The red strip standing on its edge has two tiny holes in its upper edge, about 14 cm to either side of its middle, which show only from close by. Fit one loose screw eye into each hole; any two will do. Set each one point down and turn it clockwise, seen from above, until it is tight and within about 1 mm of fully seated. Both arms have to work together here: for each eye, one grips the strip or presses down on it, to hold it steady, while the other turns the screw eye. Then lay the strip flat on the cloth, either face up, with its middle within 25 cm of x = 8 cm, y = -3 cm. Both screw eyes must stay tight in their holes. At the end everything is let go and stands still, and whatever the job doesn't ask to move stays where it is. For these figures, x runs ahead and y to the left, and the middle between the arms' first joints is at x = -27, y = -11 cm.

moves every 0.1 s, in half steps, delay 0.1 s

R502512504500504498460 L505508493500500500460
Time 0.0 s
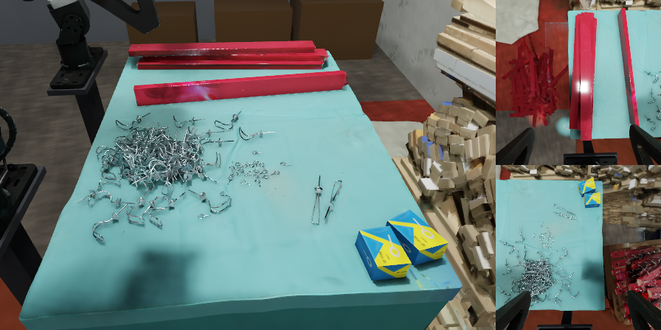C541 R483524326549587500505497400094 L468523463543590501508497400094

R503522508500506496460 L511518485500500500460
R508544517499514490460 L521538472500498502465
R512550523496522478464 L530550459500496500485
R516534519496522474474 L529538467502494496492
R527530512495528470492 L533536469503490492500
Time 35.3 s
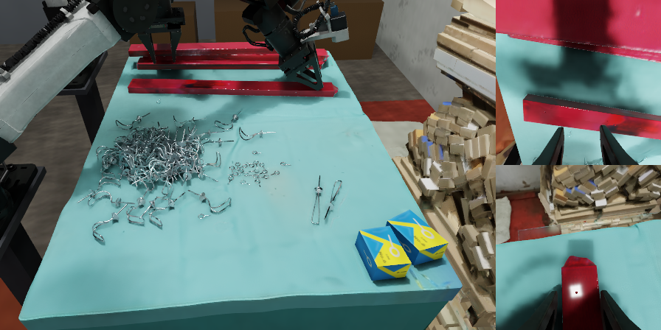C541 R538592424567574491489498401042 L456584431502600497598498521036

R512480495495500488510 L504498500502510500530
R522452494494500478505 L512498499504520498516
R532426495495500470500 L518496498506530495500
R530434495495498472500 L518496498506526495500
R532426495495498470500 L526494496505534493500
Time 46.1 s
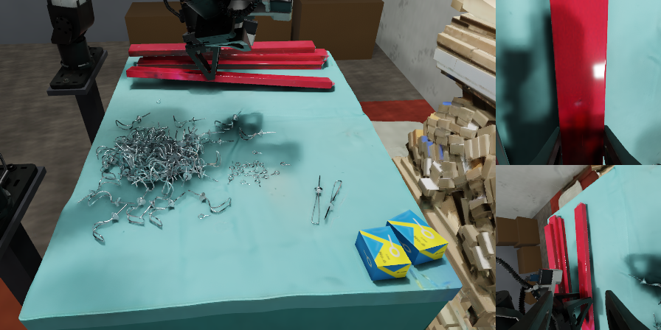C541 R501559401549569553486567427051 L481591430515594470499469405039

R509532549 L513426471439514494490
R511528551505502493500 L515428470441516491490
R512520547505504493500 L513436471447516493490
R514512541507506491500 L509446471453514494490
R513500531507506491500 L507454471463512495490
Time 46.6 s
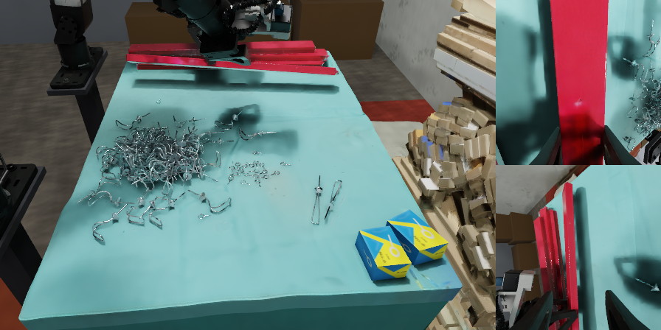C541 R501568408547571553486565425051 L482585430514582445497445417039

R513496527507504491500 L508456473469510495490
R510496525507504491500 L510456475471510495490
R509500527505504493500 L512456479473508494490
R507502528505502493500 L512458483473506494490
R506500526505502493500 L510458483475506494490
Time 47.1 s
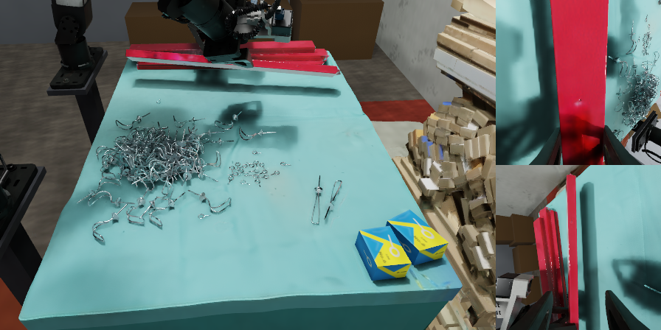C541 R502570411548570553486566426051 L482583429513576437495437423039

R508498523505504493500 L510458483475506494490
R508496525505504493500 L510458483475506494490
R506494522505504493500 L510460483479506494490
R508490519507502493500 L510462483481504494490
R507484515507502493500 L510462481483504494490
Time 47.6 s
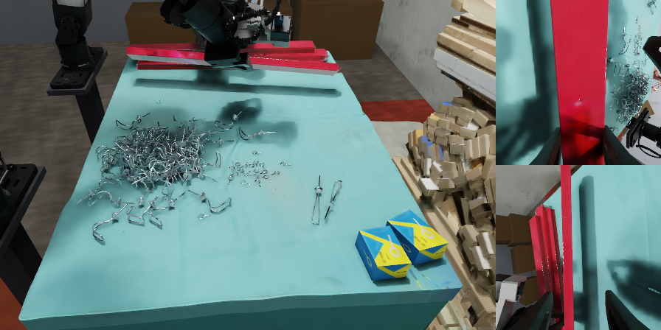C541 R502572412549570552486565426051 L482582430512573433494433426039

R507486515507502493500 L510464483484504496490
R505488514506502495500 L510464483486504495490
R505488514506502495500 L509470485487504495490
R505490512506502495500 L503480488490502497490
R503492510 L497490492494502501490
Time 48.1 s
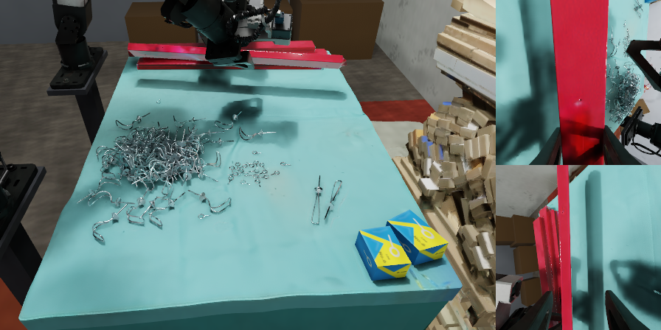C541 R502571414550568553486567427051 L484579428513569429491429430039

R503494506 L498494496
hold
hold
hold
hold
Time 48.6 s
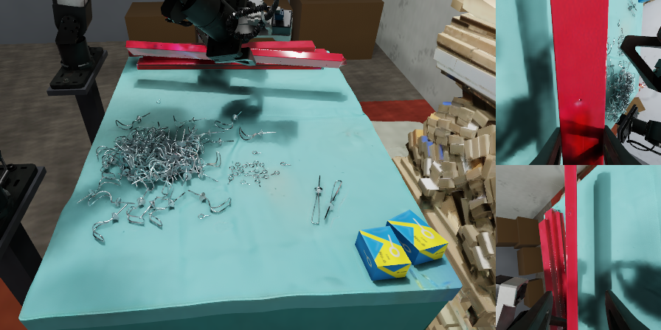C541 R503570414551567554487568428051 L483578427512568427491428431039

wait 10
R501504516498498500500
R503506536498498498500
R506512544
R514502545
R523482532507502491500
R527478528507504491500
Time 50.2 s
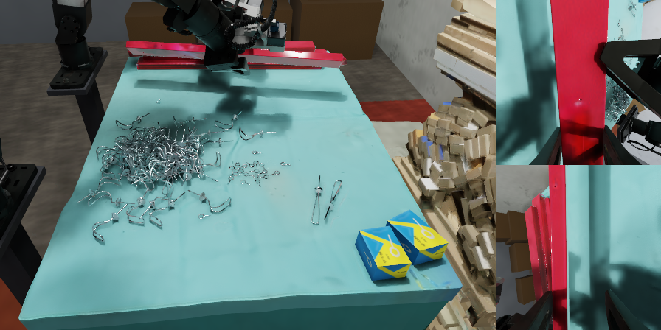C541 R501578419548571552487565425051 L483578427512568428491428431039

R527476528509504491500
R525478530507502491500
R523476528507502491500
R523474526507502491493
R523474526509502491493
